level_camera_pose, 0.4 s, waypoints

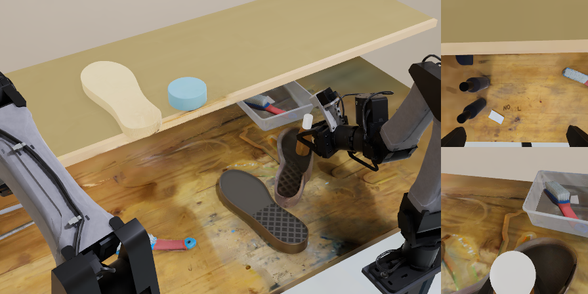R 202 764 967, -71 37 61, 67 6 74, 32. L -325 543 545, -24 90 37, 86 1 52, 92. Camera 854, 0 64 77, 100 0 0
R551691492429537561567506574032 L419636386476590537586501552092

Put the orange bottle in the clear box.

R565684526425502566566501575025
